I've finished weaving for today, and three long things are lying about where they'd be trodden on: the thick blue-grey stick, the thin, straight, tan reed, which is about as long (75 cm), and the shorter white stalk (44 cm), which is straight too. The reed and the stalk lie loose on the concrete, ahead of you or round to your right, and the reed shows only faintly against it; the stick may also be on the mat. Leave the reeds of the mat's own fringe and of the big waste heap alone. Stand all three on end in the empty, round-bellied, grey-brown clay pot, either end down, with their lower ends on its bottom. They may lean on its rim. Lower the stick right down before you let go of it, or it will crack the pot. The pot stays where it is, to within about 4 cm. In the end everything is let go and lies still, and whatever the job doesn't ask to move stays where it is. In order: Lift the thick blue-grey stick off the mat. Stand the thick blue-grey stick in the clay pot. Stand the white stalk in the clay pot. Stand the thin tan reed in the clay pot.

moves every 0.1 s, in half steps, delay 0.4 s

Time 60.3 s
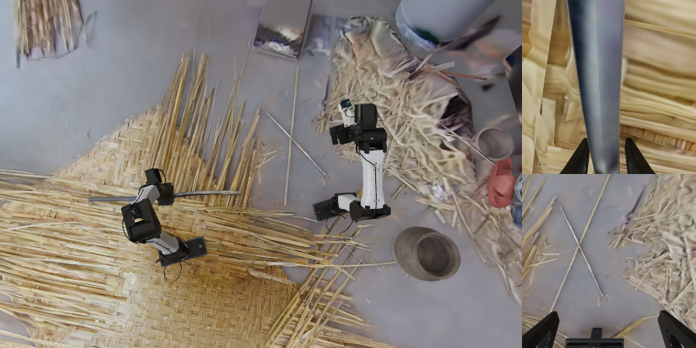C580 R575772343488591540595499530095 L387861289503600500492500600034

L499518489
L498518491
L499518489
L499518489
L499518489
L499518489
L499518489
L499516489
L499516489
L499518489
R480496499507494506466 L497488495
R459490499511488513466 L498458499499500502490
R449488498516486519482 L499438502
R435480497518482524500 L502418521507506504490
R429476495522480527500 L503404549517510507490
R424474496521478529500 L503402563525512509490
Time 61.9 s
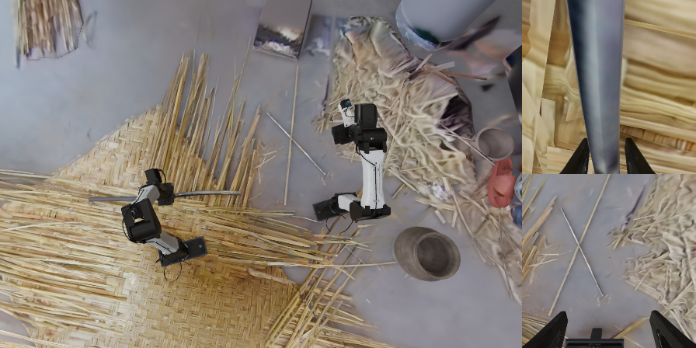C580 R575772343487590541595500531061 L387861288503600500492500600034

R421472495523476531500 L508406569527516507490
R419470494523476531500 L514412570529520508490
R421470493521476531500 L516418571529522508490
R419466492520476532500 L523416575533526509490
R420466490522474533500 L526412580535528508490
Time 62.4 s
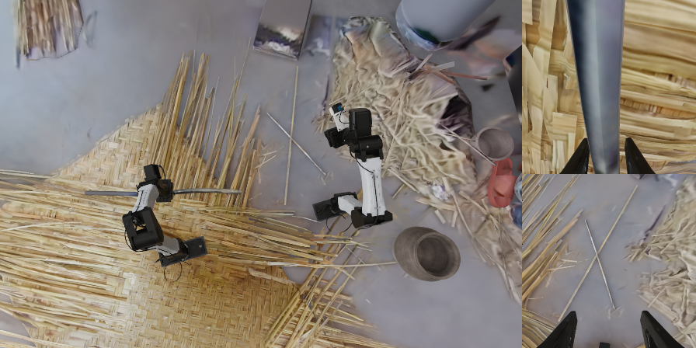C580 R563770341470583547590507544061 L389848294501600505498495600034

R426468490521476531500 L524416577535526508490
R437466489517480528500 L530414581540530507490
R446464492516482525500 L537414583542534505490
R460470495513486520500 L534422574538530504490
R461474491512486518500 L540418581544534506490
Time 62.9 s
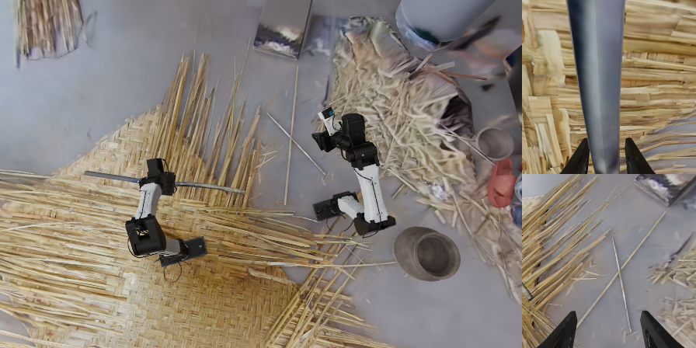C580 R550767339451572549580516558061 L394838303500599517512483598034

R458474488513484520500 L547416587548536505490
R463476490512486518500 L539424579545530504490
R464474488512486518500 L546420583547534503490
R460470487514484518500 L551416587551538504490
R455470483513482520500 L568408591555544505490
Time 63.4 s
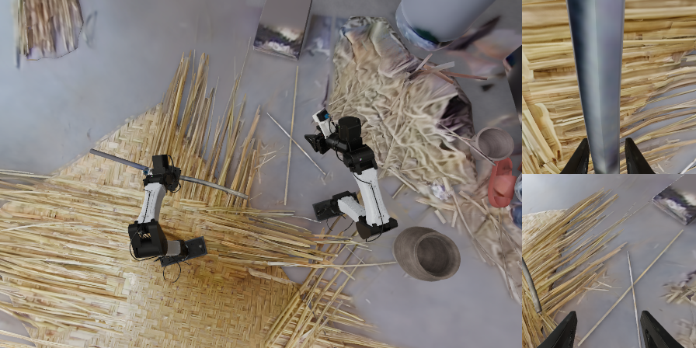C580 R542764337439563549573519566061 L403831311502596528532472591034

R455468482513480520500 L578402594561548504490
R455466482515480521500 L583396591563548503490
R456466480515480523500 L583394585564546501490
R467472483512484518500 L560406570554534500490
R469470483512486518500 L562404563554532500490
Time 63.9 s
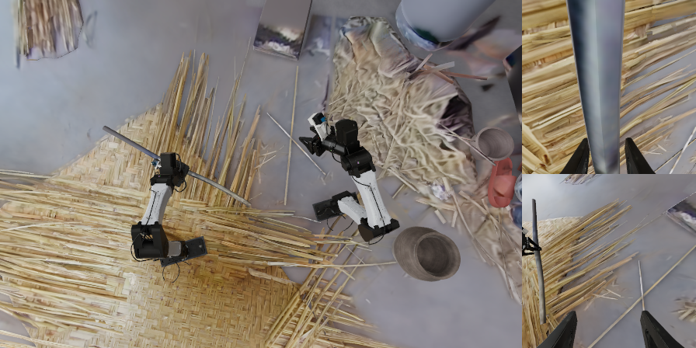C580 R537762335432556547566521572061 L413828317508592539550463578034

R467468483512484518500 L566402555554534500490
R470474481510486515500 L559406549552530500490
R472472482510484517500 L566394547554532498490
R470472479512484518500 L568386546556532499490
R472474480510486515500 L565388543554530498490
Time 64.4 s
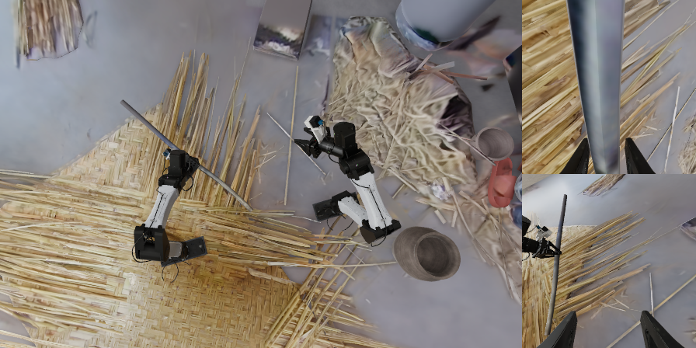C580 R531759333424548544558522578061 L425821324517584552565451558034

R471472478510484515500 L569380537556530501490
R473470478510484517500 L570372534558530501490
R475474479510484517500 L564374532556528501490
R473474476510484517500 L566366531560528500490
R472472474510482517500 L567358529562528500490
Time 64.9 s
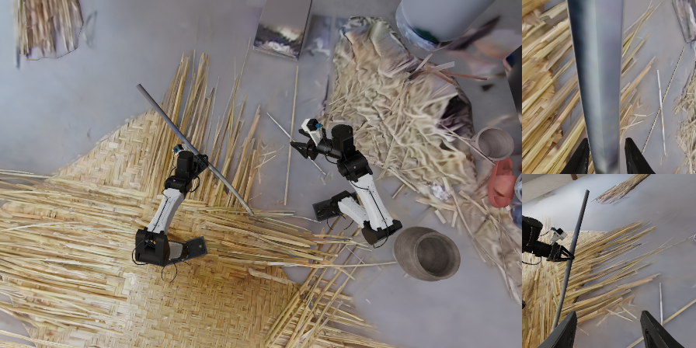C580 R527757330418542540551522583061 L437814326526576559574445538034

R475470477510484515500 L563358528562526500490
R476472475510484515500 L564350524563526503490
R481476480509488513500 L542366528556516499490
R480476476508486515500 L546356527558518499490
R483476479508486515500 L544354529559516497490
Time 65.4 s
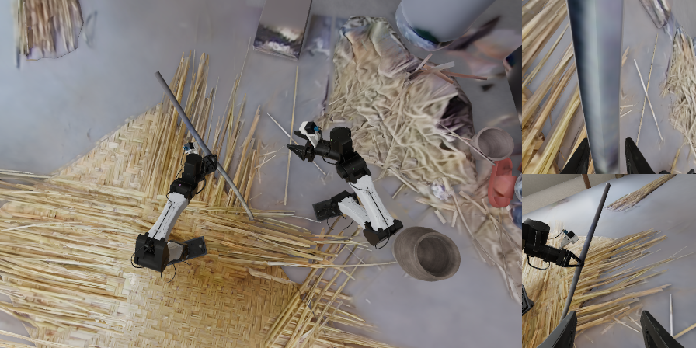C580 R523755327412534534543522588061 L450805324535568565582444514034

R486478482507488512500 L536360528555512496490
R483476479507488512500 L547346525559516496490
R486478482508490510500 L534356528556512493490
R482478476507486512500 L548344521562516494490
R489480480508490510500 L537354523556512493490
